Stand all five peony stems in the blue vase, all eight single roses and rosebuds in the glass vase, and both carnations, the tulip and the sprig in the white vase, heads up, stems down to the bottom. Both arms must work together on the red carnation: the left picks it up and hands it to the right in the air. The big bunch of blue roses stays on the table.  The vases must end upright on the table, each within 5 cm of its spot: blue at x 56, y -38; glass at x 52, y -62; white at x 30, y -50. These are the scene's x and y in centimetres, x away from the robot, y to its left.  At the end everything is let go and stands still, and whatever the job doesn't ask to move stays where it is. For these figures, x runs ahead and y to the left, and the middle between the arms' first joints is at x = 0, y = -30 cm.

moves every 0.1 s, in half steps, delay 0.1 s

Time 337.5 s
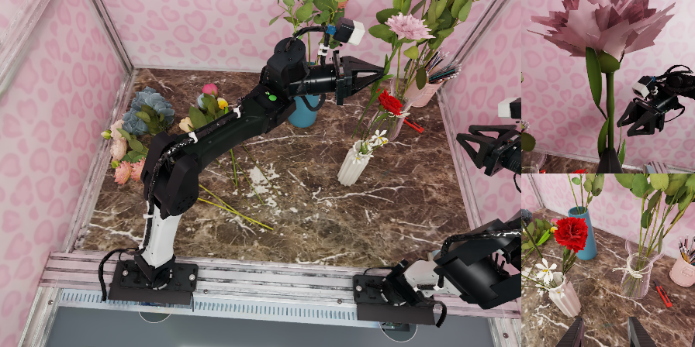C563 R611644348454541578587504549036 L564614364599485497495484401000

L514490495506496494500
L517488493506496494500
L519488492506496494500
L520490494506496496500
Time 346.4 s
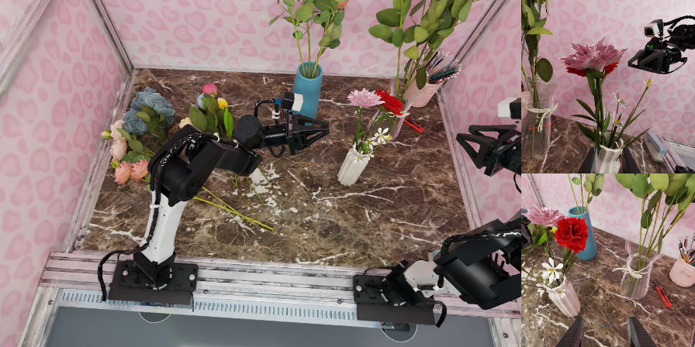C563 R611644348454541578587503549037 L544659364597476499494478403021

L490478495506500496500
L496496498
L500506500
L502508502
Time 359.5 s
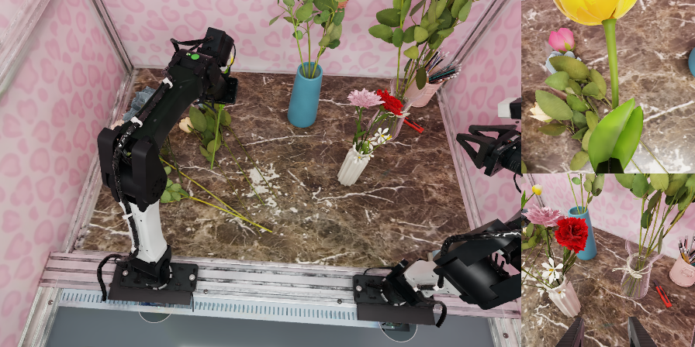C563 R611644348454541578587503549037 L477672400507589546598503480001

L500496500
hold
hold
hold
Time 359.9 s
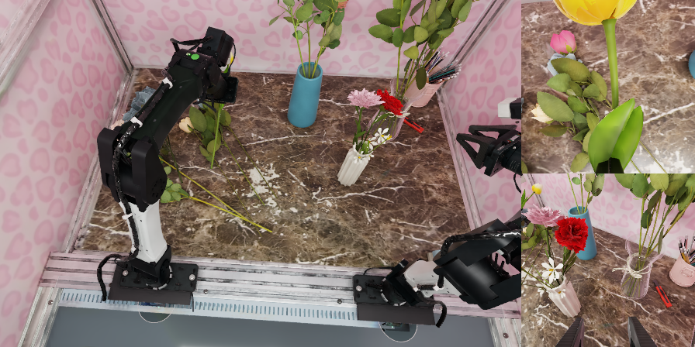C563 R611644348454541578587503549037 L477672400507588546598503480001

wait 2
L515488493504506496500
L531476484509512489500
L558456471517522483500
L577444462524530476500
L591434461528536472500
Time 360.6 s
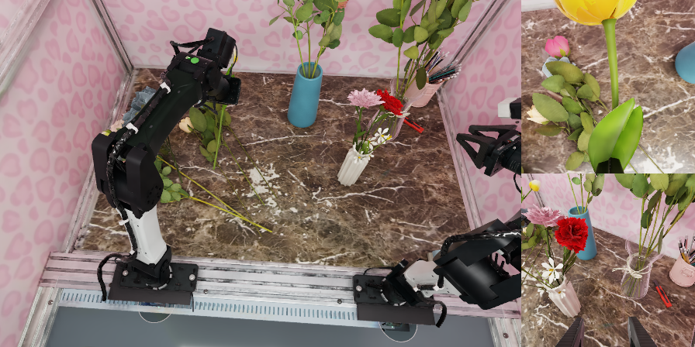C563 R611644348454541578587503549037 L483666396514584552596500473001

L595434462530538470500
L598434468530538470500
L598436468530538470500
L600436468530540470500
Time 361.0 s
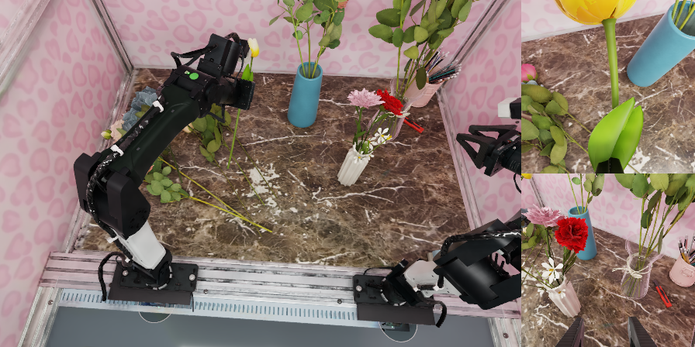C563 R611644348454541578587503549037 L495656389533574558590493458001

L600434466532540469500
L600428464532540469500
L601426462532540469500
L599422462534540467500
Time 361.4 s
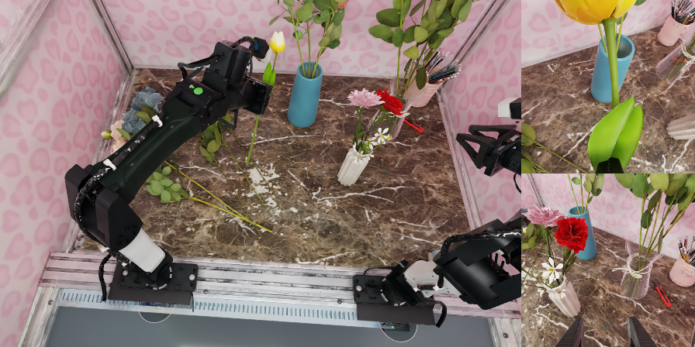C563 R611644348454541578587503549037 L511645381555558560578488439001

L599424460534540467500
L597424460534540467500
L599420458534540467500
L597418456536540467500
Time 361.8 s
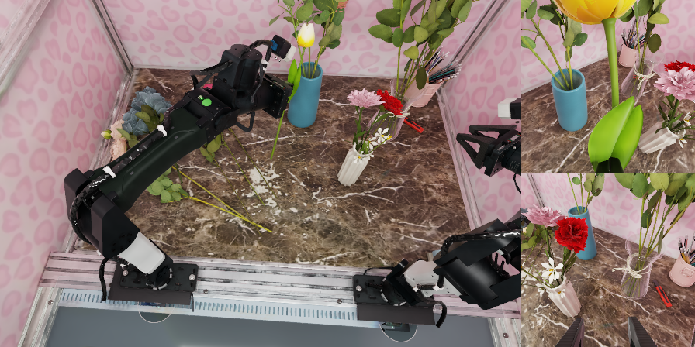C563 R611644348454541578587503549037 L525634374573540555564488424001

L597420456536540469500
L597424456536540469500
L601430458534540469500
L602440466532538473500
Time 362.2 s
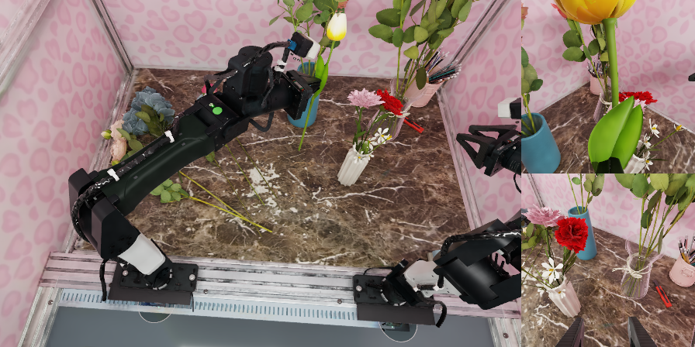C563 R611644348454541578587503549037 L537623367586522547550492414001

L600446470528534476500
L594448473526530478500
L587466479521522482500
L577484486515516487500
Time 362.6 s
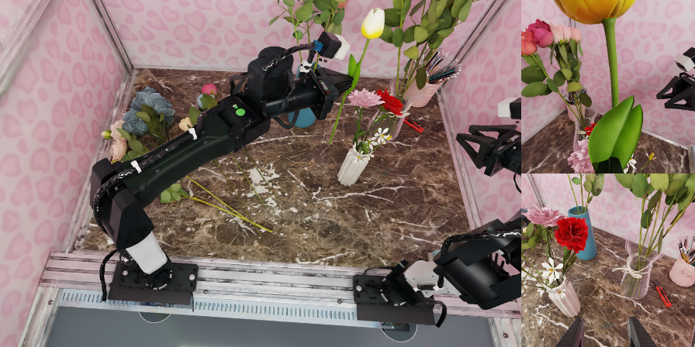C563 R611644348454541578587503549037 L551616361593507535535498407001

L566500495511510493500
L556508502508506495500
L549508506508504495500
L537508507506502496500
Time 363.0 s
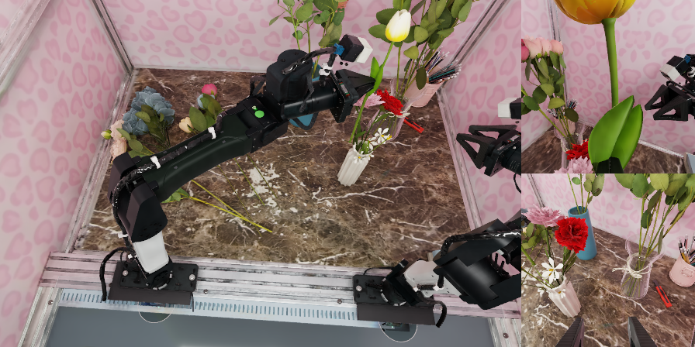C563 R611644348454541578587503549037 L559615358595503530530500405001

L533508509
L531510510
L533510509
L535514509
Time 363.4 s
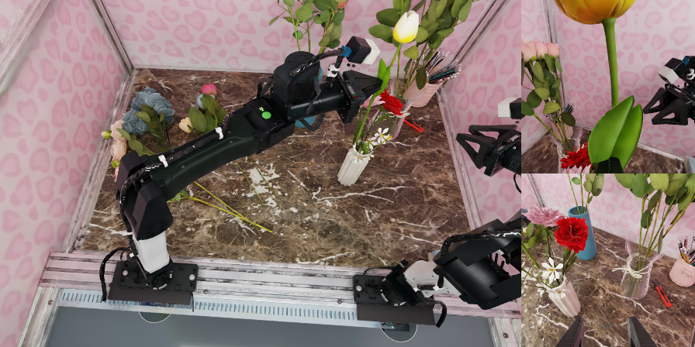C563 R611644348454541578587503549037 L562614358596501530529501404001

L535516509
L531516512
L525516512
L519514513
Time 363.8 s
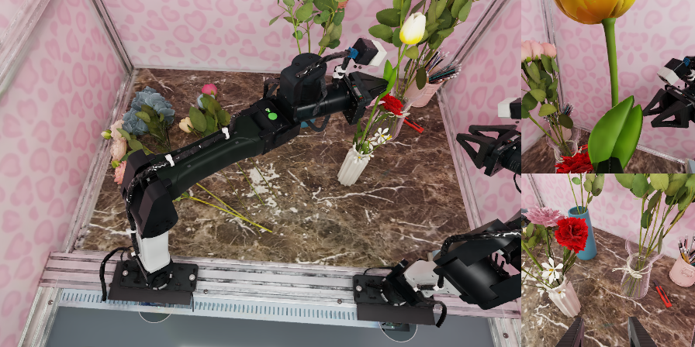C563 R611644348454541578587503549037 L565615357596501529529501404001

L517512511
L519512511
L517512511
L519512511
L515514507
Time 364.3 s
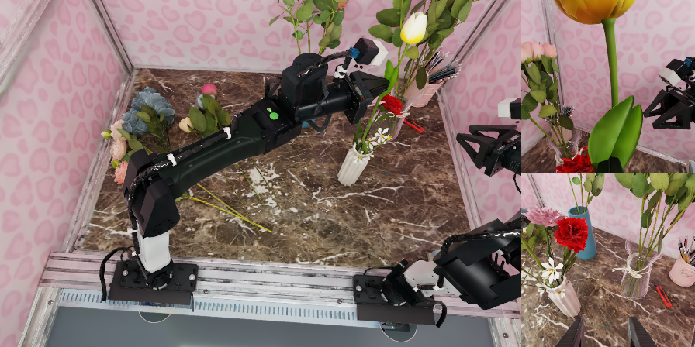C563 R611644348454541578587503549037 L566615358595500530530501405001

L508510503
L502500500
L500494498
hold
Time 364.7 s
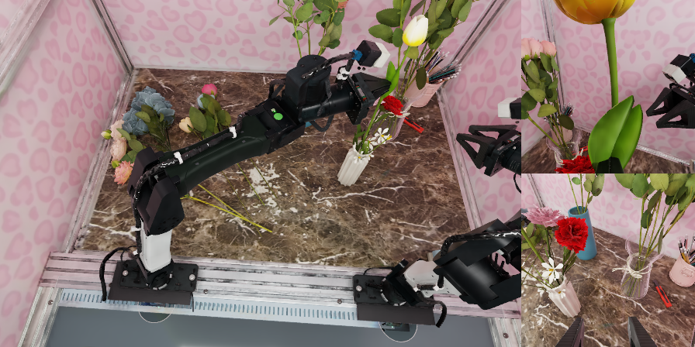C563 R611644348454541578587503549037 L567617359595501530530502405001

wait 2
L498508496
L497518492
L495542490
L493564489500500502500
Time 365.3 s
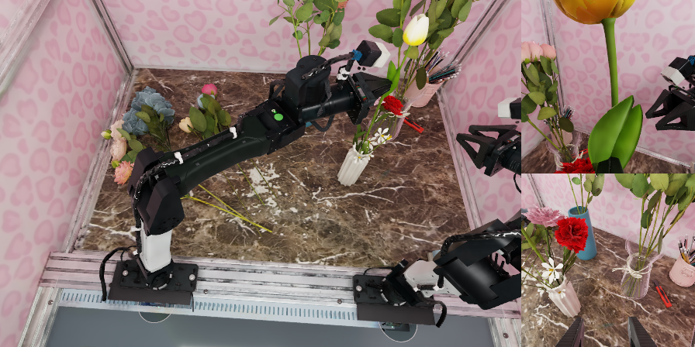C563 R611644348454541578587503549037 L568617359596499529529502404001

L491574491502500500500
L487560491504500494500
L487552489505500488500
L487554491505500486500
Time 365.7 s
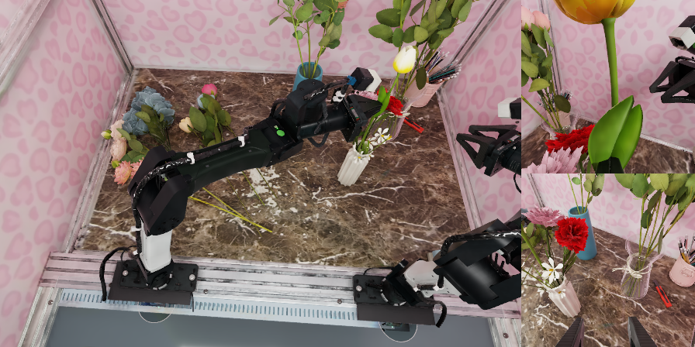C563 R611644348454541578587503549037 L568633358596503529529502404001

L489560491505500486500
L492568495505500486500
L496556496501500490500
L498568498499500492500
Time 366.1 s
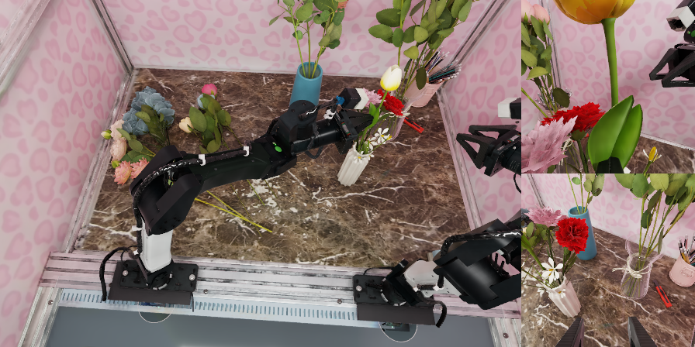C563 R611644348454541578587503549037 L566644357596497529530504405001

L498568498499500492500
L496568496497500492500
L496568496496500494500
L496558496496500496500
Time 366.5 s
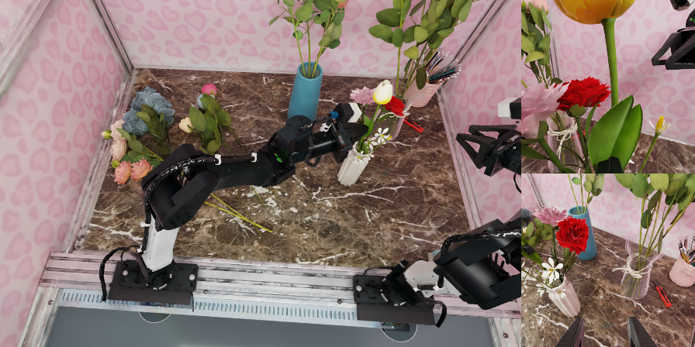C563 R611644348454541578587503549037 L567652357595493529530504405001

L496546494
L496542494
L496544494494502498500
L496542494494502500500
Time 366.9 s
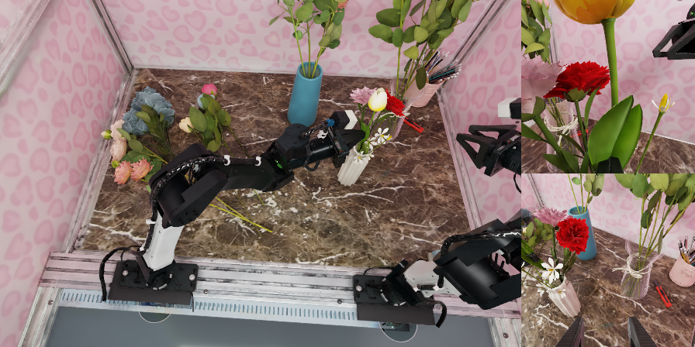C563 R611644348454541578587503549037 L566656357595490530530504405001

L496544496494502500500
L496544496492500503500
L496546496492500503500
L496548496492500505500
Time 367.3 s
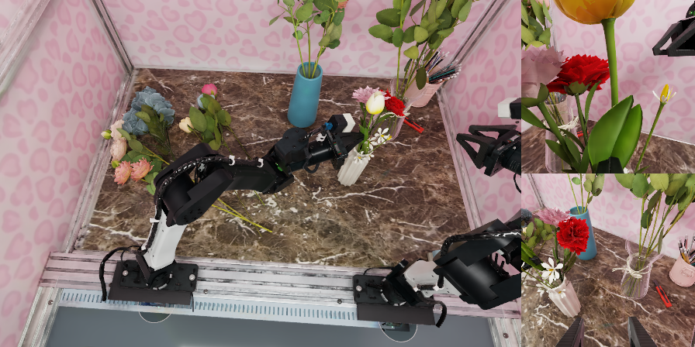C563 R611644348454541578587503549037 L566658357595488529530504405001

L496542494492502505500
L496538494492502505500
L496534494492502505500
L496534496490500505500
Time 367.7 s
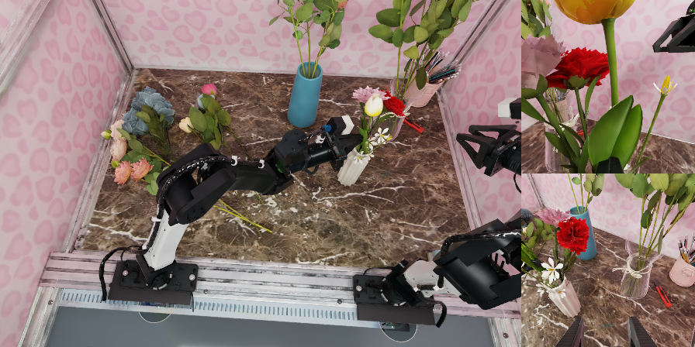C563 R611644348454541578587503549037 L566660357595487529530504405001

L496534496490500507500
L496536496490500507500
L498530496492502507500
L500520498494502504500
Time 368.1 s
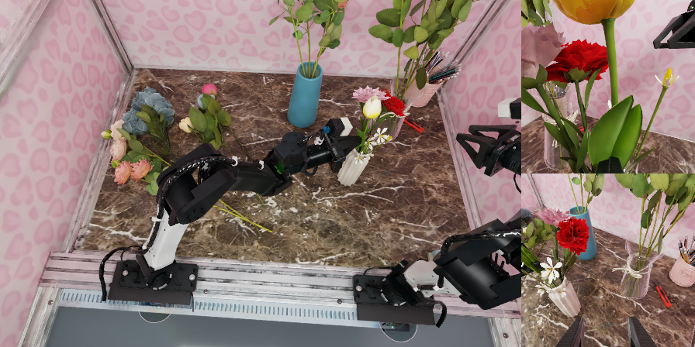C563 R611644348454541578587503549037 L566662357595490530530503405001

L500512498
L500508500
L500506500
hold
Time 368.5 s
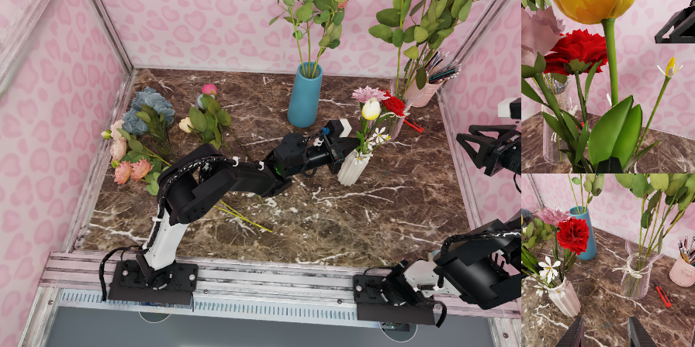C563 R611644348454541578587503549037 L566663357595490530530502405001

hold
hold
hold
hold
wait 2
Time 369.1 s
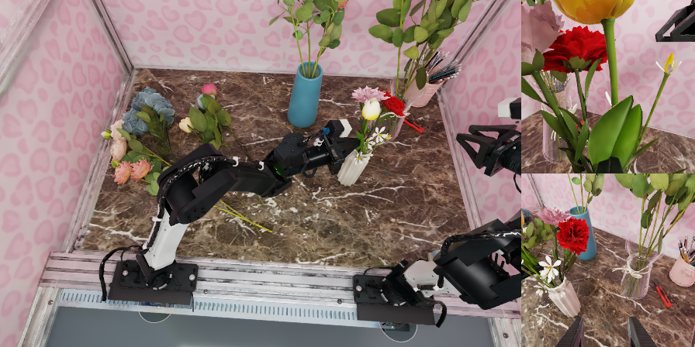C563 R611644348454541578587503549037 L566664357595491530530501405001

hold
hold
L500498500502500498522
L500498500502500498522
L500498500502500498515
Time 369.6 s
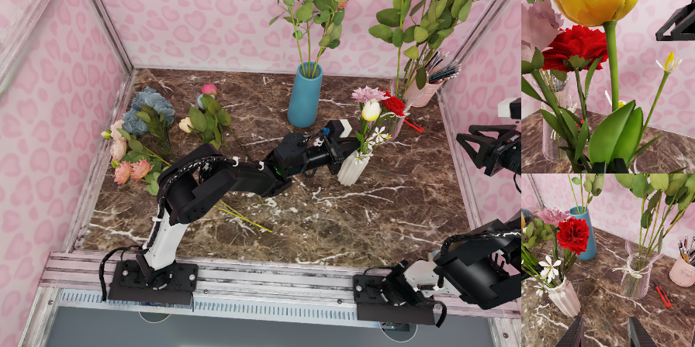C563 R611644348454541578587503549037 L566664357595491530530501405014

hold
hold
L500496500
L486492495
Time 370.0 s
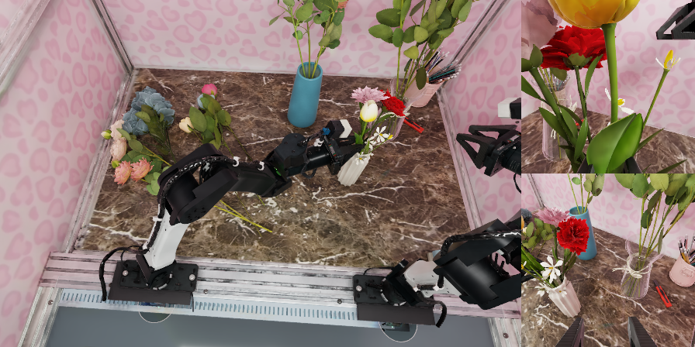C563 R611644348454541578587503549037 L566665357595492530530501405021

L471488490
L447482484
L428460482
L420430478507500489500
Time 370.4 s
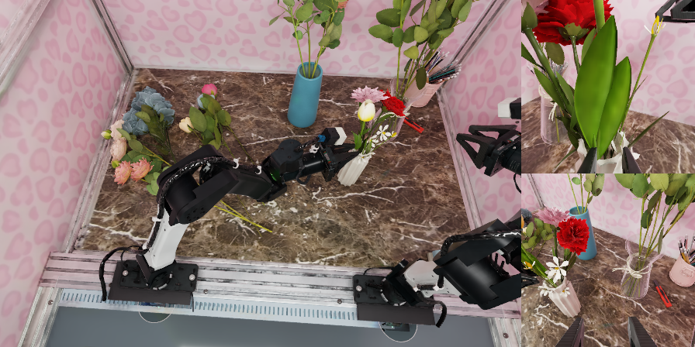C563 R611644348454541578587503549037 L562671354596497529529499404021

L423414486509498485500
L435424493509498487500
L447442494507498489500
L456456495505498492500
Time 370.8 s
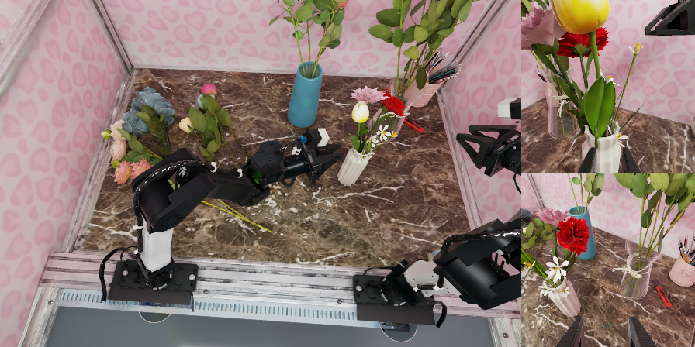C563 R611644348454541578587503549037 L552665351596494529529500404021

L460462497504498494500
L464458497506498494500
L468454498505498492500
L474458502505498492500
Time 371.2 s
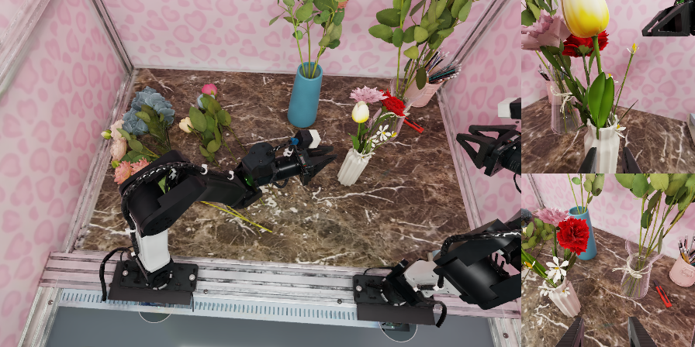C563 R611644348454541578587503549037 L547664349596494529529500404021

L474462502506498494500
L472462502504498494500
L470460500506498494500
L474458500505498492500
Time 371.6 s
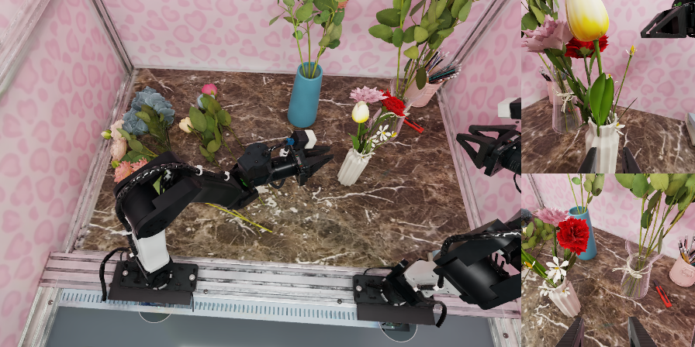C563 R611644348454541578587503549037 L545664349596494529529500404021

L480464502504498494500
L484468503504498494500
L486468505504498494500
L486468505504498494500
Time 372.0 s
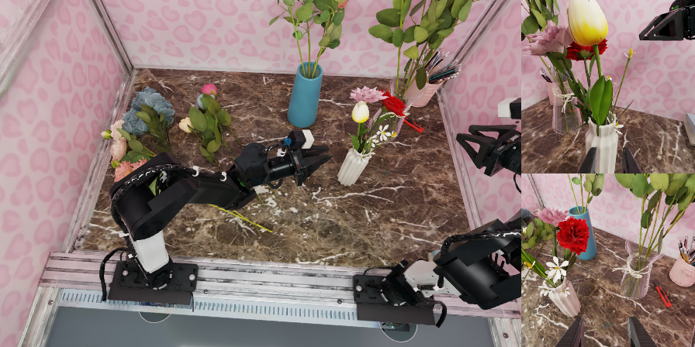C563 R611644348454541578587503549037 L544663348596494528528500404021

L486466505504498494500
L488470505504498494500
L492482503
L498496502
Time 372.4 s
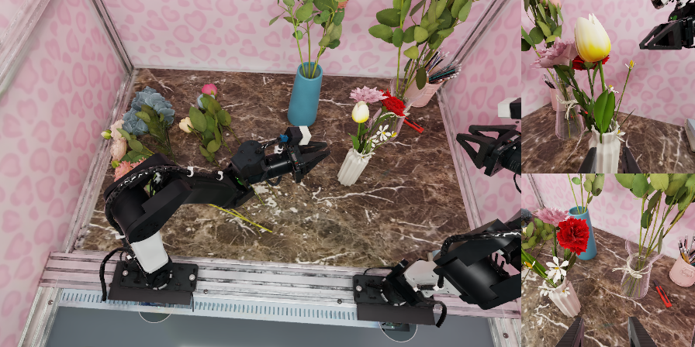C563 R611644348454541578587503549037 L542659349595490529529501404021

hold
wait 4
R474496498498500498500 L476502500496494506500
R448494496496500498500 L452500498493488511500
R421494492494500496500 L427498496489484515500
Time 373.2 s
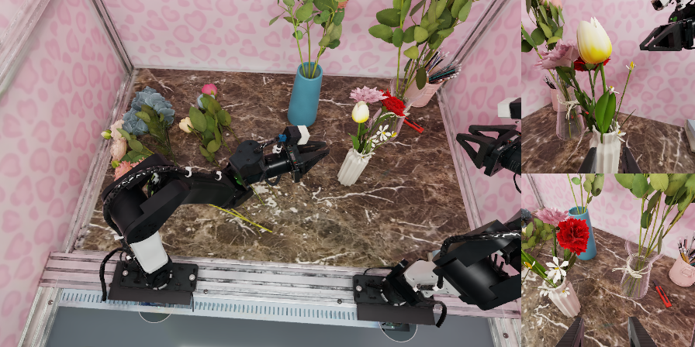C563 R609643348454542578587503549037 L541659349595492530530500404021

R413492493492502497500 L419492496487480517500
R419494496492506497500 L418504500484478521500
R450498502492510499500 L440522505484482521500
R454500506490512499500 L440534507480482524505
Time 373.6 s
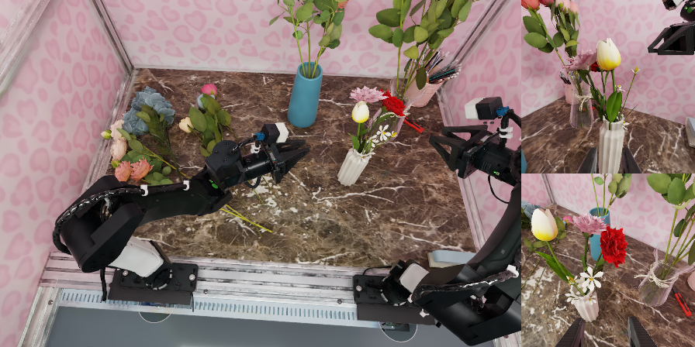C563 R591641344452545575585502553037 L526652347592496538538498407021

R450500508490512499500 L436540505478482528505
R432500505490510497500 L422538502476480528500
R454498506494512498500 L438528501482482523500
R459494509494516496500 L438532499480482524500
